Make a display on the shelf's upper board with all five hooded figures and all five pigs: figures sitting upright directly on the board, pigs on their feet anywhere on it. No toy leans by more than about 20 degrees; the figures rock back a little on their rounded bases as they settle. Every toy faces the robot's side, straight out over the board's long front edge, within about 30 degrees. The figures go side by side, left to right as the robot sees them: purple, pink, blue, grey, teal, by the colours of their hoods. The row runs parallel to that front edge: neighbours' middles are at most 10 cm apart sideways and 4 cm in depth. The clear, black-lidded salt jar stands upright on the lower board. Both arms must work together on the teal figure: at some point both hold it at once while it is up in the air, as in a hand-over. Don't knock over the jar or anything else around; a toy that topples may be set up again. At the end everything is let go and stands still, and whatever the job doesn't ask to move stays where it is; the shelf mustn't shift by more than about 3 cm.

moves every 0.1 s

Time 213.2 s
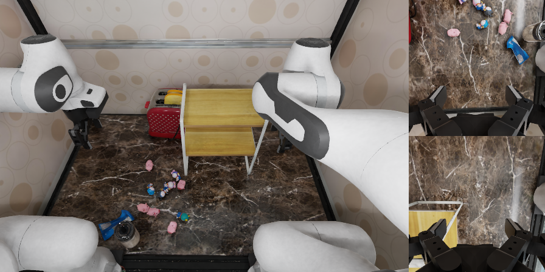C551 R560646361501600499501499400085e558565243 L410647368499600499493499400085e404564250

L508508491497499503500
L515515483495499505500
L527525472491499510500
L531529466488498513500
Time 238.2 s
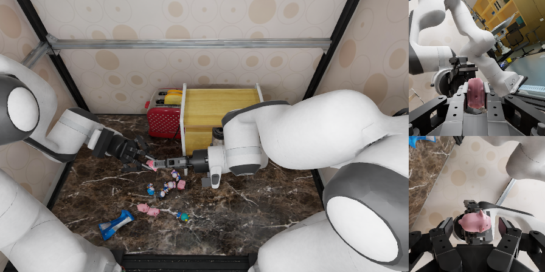C551 R462653345400509498493415448067e558556276 L460652345586496448459556428020e406560309

R491503499
R496502500
hold
hold
hold
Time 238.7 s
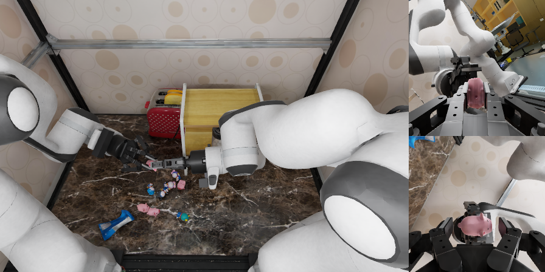C551 R460653345400510498493415448067e557556277 L460652345586496448459556428020e406560309

R499500500499500500460
R499500500499500500460
R499500500500500500460
R499500500500500500460
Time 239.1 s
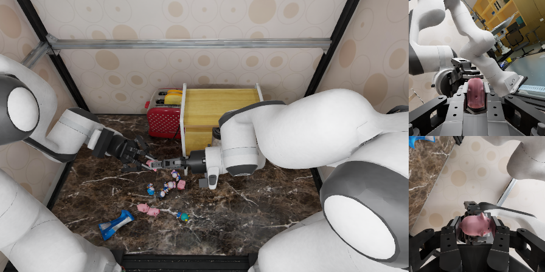C551 R460654345400510498493415449042e557556277 L460652345586496448459556428020e406560309

R499500500500500500460
R499500500500500500461
R499500500500500500461
R499500500500500500461
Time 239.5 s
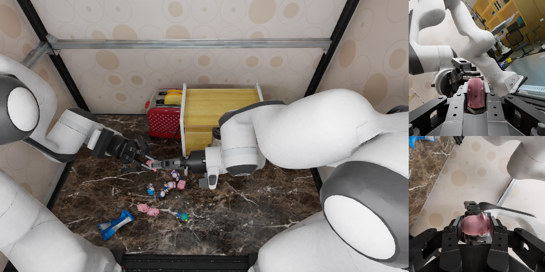C551 R460654345400510498493415448039e557556277 L460652345586496448459556428020e406560309

L500500500500500500523
L500500500500500500523
L500500500500500500523
R500500500500499500462 L500500500500499500515
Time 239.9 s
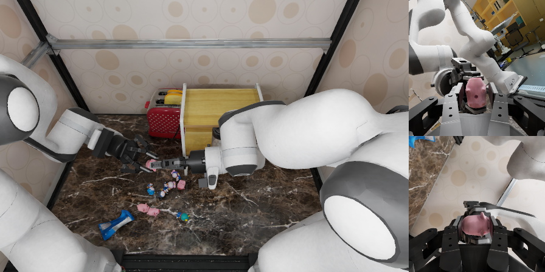C551 R460654345400510498493415448039e557556277 L460652344586496448459556428041e406560309

R500500500500500500462 L488500507500499500506
R500500500500500500462 L476501514
R501500499 L462507525506501508500
L458513531513502516500
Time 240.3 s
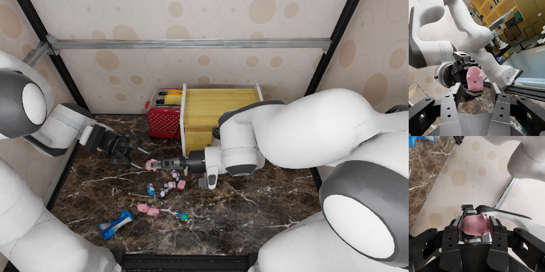C551 R460654345400510498493415448039e558556276 L450655352586506449455557431044e406561311

R511489501500498496490 L469524537519502525500
R521477502500496492490 L479533537521502528500
R535459510500493485490 L491543535522504530500
R541453513499491481490 L494542532521505529500
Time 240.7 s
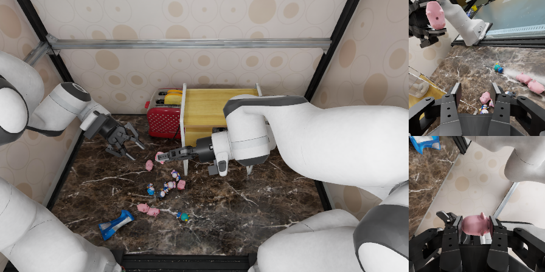C551 R469643347403524491484416448039e563558264 L442669368571554455430553453044e404559305

R541452524500489478490 L494540531522504529500
R539454529500487478490 L493540529522504529500
R534462536501484477490 L495543528522505529500
R532466541502482476490 L496545528521505530500
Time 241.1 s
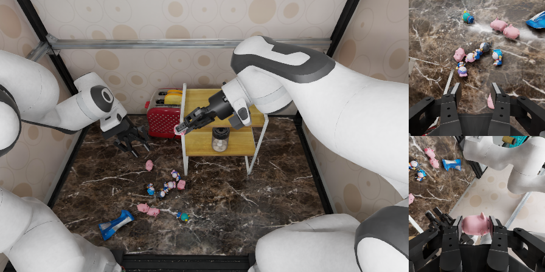C551 R484624360419553475469425441038e563558263 L440687381538589475409532474044e406558303

R525475545504482475490 L496550524520505529500
R521481546505482475490 L496553520519505528500
R516490546507481474490 L495546512514504521500
R514495548508480473490 L497535507510502515500
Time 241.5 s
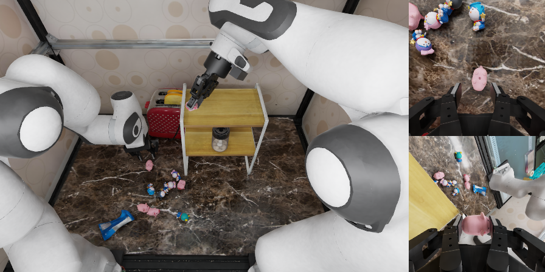C551 R492618378452580463463444425038e556557287 L439707388504600497401504485044e418561310

R509498551510480471490 L497513503504500507500
R507497551512481469490 L498502502
R506499553513482467490 L498497501
R505500555513484466490 L498498501
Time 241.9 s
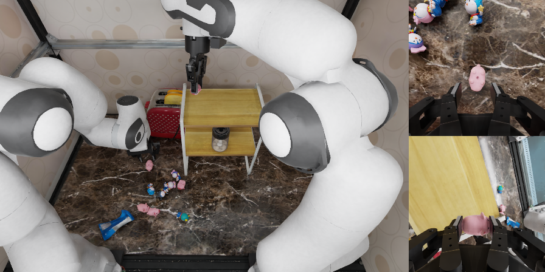C551 R495619399503596472469474408038e545565311 L439709388500600499401500485044e420562312

R504510557512486467490
R503517556511488467490
R504524537508492474490
R504526520506496481490
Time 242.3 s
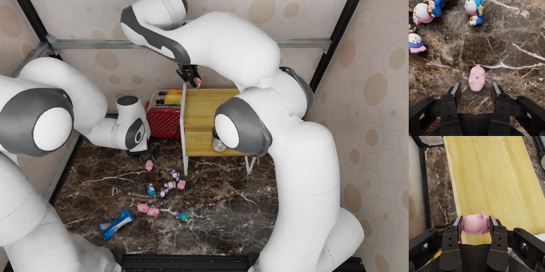C551 R494628417545588488479497402038e530579328 L438709388500600499401500485044e420562312

R507512506503499492490
R506500503
R505495501
R504497500
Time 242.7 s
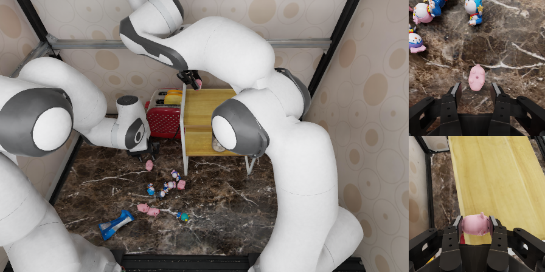C551 R495630419549587490479500402038e529580328 L438709389500600499401500485044e420562312

R503499500
R503498500
R503498500
R503499500
R503499500
R504499500
R504498500
R503498501
R503498501
R503498501
R504499500
R504499500
R504503501499501498490 L500509501
R504507502498502496490 L500518502500501500500
R504511503498502496490 L500525503
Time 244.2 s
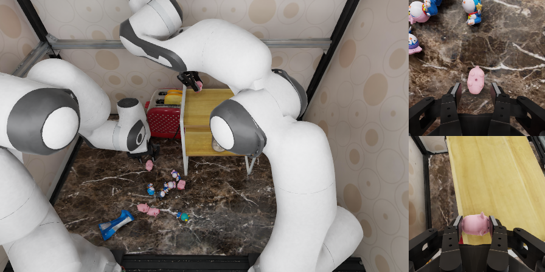C551 R496633418551585487478498402038e528581329 L438713388500600499401500486044e423564314

R503511503499501497490 L501525504
R503506501 L501519503
R504504501 L501517502
R504502501 L501510501
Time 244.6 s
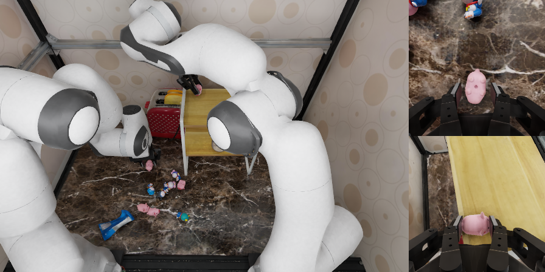C551 R495636419552584486478497402038e527583331 L438720389500600499401500486044e427568320

R504500501 L501504502
R504498501 L501500502
R504498501
R504498501
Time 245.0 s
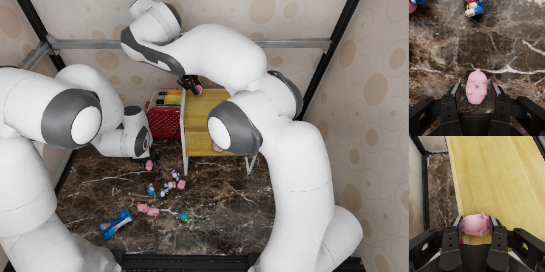C551 R496637419552584486478497402038e527583330 L438721389500600499401500486044e428568321

R503498501
R503498501
R503498501
R504499501
R504499501
